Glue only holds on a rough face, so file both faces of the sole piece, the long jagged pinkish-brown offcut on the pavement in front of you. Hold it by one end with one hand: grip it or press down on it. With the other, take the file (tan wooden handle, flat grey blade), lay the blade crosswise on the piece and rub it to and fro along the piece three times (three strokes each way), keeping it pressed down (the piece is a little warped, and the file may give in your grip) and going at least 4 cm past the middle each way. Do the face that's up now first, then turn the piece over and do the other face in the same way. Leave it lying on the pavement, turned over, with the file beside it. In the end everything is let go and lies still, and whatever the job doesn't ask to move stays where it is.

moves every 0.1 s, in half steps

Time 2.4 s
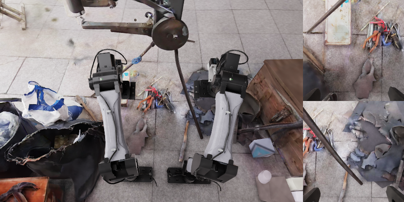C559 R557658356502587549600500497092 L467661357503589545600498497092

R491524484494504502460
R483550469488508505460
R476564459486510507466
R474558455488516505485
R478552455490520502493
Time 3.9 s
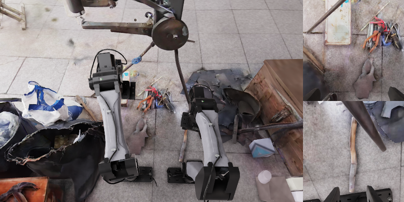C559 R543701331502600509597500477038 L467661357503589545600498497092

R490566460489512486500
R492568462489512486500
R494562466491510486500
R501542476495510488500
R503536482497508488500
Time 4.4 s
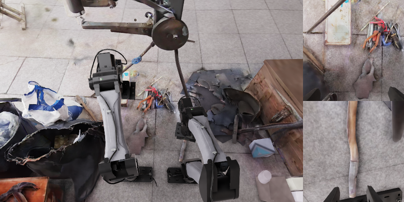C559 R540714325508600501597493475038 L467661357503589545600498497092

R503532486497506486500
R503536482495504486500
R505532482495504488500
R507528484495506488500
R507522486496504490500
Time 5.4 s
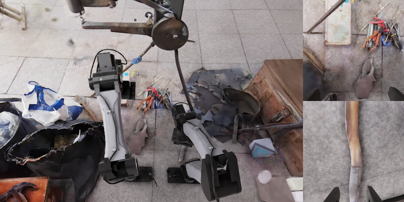C559 R539724322513599498596487475038 L467661357503589545600498497092

R509508488496502492500
R509504488496502492500
R509504488496502492500
R511504485494502492500
R511504485494502492500
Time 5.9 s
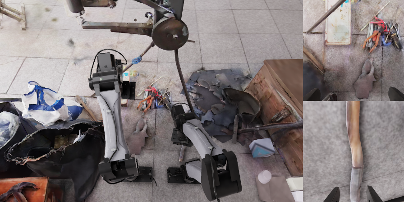C559 R538724322513599499596487475038 L467661357503589545600498497092

R511502485494502492500
R511502485496502492500
R511502485496502492500
R511502485496502492500
R511502485496502492500
R511502485496502492500
R509500488496502494500
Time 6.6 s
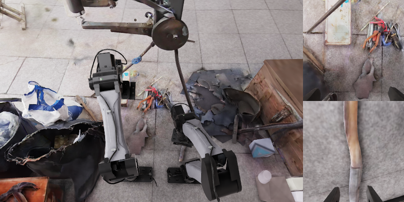C559 R539724322515599498595486474038 L467661357503589545600498497092

R507500488496502494500
R508500490496500494500
R508500490496500494500
R508500490496500494500
R507500488494500496500
R507500488494500496500
R508500490496500496500
R507500488496500496500
R507500488494500496500
R507500488494500496500
R508500490496500496500
R507500488496500496500
R509510488496500496500
R511520485494500496500
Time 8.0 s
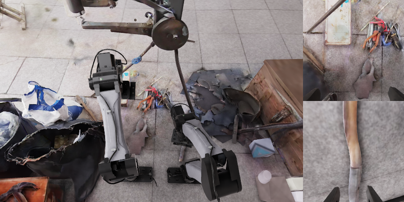C559 R539725321515599498595485474038 L467661357503589545600498497092

R511524487496500496500
R510516492
R508514496
R510516496
R510520494496496496500
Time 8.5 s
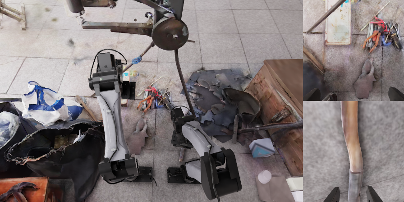C559 R539729320515599498595485474038 L467661357503589545600498497092

R510520494496496496500
R510516496498496496500
R510510496
R510504496
R510502496
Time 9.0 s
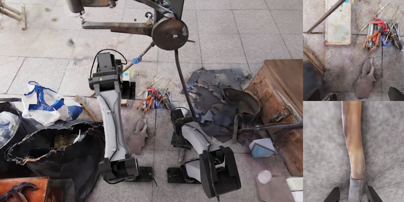C559 R539731321515599498596485475038 L467661357503589545600498497092

R510502494496498496500
R510502492496498496500
R510502492496498496500
R510502492496498496500
R510502492496500496500
R510502492496500496500
R510502492496500496500
R510502490496500496500
R510502490494500496500
R510500492496498496500
R508500492496498496500
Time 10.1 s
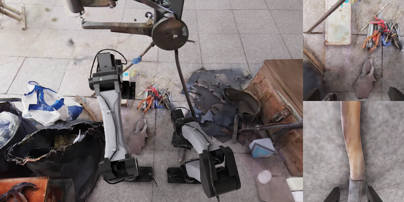C559 R539731321515599498596485475038 L467661357503589545600498497092

R508500492496498496500
R508500492
R508500492
R508500492
R508500492
R508500492
R506500492
R504500492
R504500492
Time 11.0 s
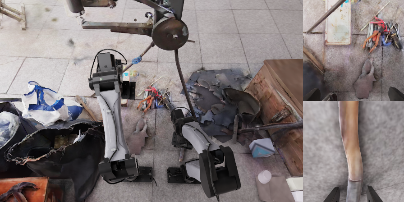C559 R540731321516599498596484476038 L467661357503589545600498497092

R504500492
R502500492
R502500492496500498493
R502500492496500498493
R502500492496500498486
R502500492496500498486
R502500492496500500486
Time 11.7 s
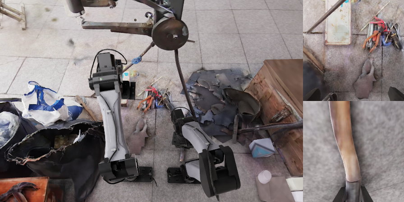C559 R540731321517599498596483476020 L467661357503589545600498497092

R500500492498500500488
R500500492498500500493
R500498492498500500493
R478494495498510502493
R456490496500520504490
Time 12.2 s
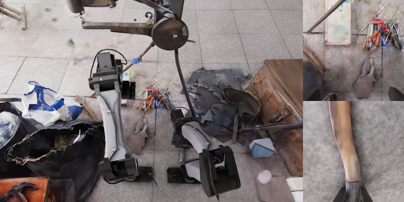C559 R540731320518598498595482475020 L467661357503589545600498497092

R446488496500534506490
R440486499500550510490
R444486501501560512490
R448484500502564510490
R452484498502566508490
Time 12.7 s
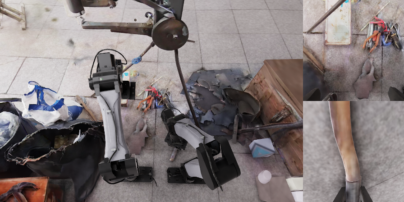C559 R532731320516599495586484452020 L467661357503589545600498497092

R454484496500566508490
R454486496498566506490
R456488494498566506490
R454488492498564504490
R454488490496564504490
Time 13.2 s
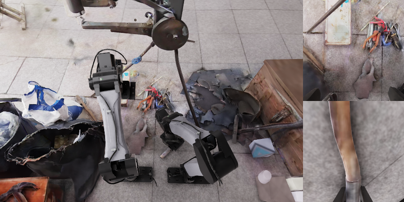C559 R525731320512599491564485425020 L467661357503589545600498497092

R452488490496564502490
R455490490496560502490
R461490488494550502490
R467490489494540502490
R467490489494530502490
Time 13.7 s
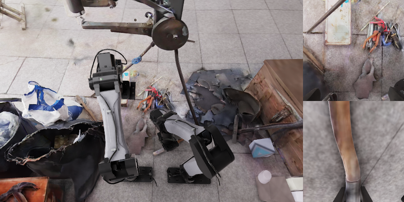C559 R520731319510599488542484411020 L467661357503589545600498497092

R467492487494524502490
R467492487494522502490
R467494487494522504490
R469494489494518504490
R474494491494514506490
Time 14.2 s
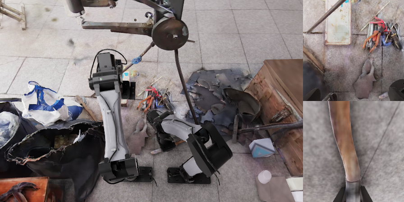C559 R518732318512598487531484406020 L467661357503589545600498497092

R476494491494510506490
R478492491494506508490
R478492491494504508490
R478494493494504508490
R478494493494504508490
R478494493494504508490
R478494493494504508490
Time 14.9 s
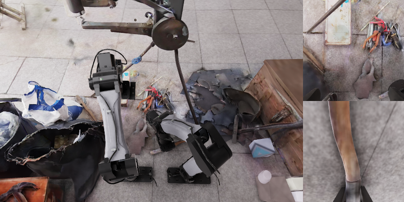C559 R518732318512598487530484406020 L467661357503589545600498497092

R480492493494504508490
R482494493494504506490
R484494495496502506490
R484494495496502506490
R486494497496502506490
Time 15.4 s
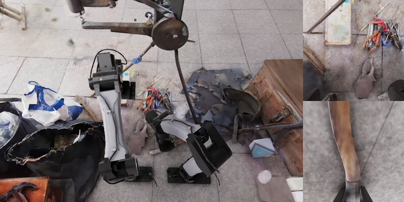C559 R517731317510598486529483406020 L467661357503589545600498497092

R486494497496502504490
R486494497496502504490
R488494497496502504490
R488494497496502504490
R488494497496502504490
R488494497496502504519
R488494497496502504519
R488494497498502504513
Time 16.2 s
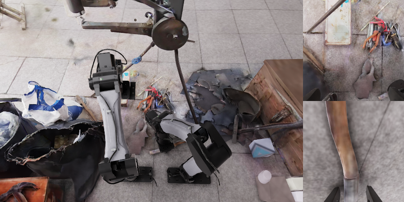C559 R516731316509598484529482406037 L467661357503589545600498497092

R490496500
R494496502
R496496504
R496476504
R496456504
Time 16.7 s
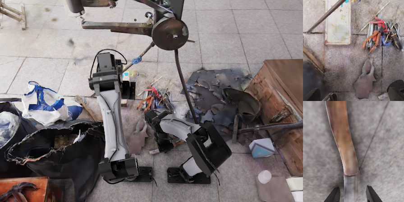C559 R515730317508598484529482406037 L467661357503589545600498497092

R489442519502486504500 L486500505502496490460
R485438527502472506500 L470500511503492482460
R480446535502458508500 L459500516505490474460
R480458535500450508500 L461496520509494472460
R478474537500446504540 L483490517511502477460
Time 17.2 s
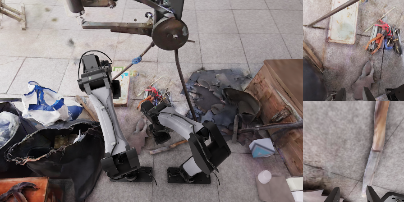C559 R508721326503599490545489411048 L459663358508589545599487508015

R476482539500444504540 L503484514513508487476
R472488545502442504529 L513480513512510493495
R468490549504440504511 L513482511512508497500
R462496554506440504506 L508482510510508498500
R457500558508440504500 L506482510510506500500
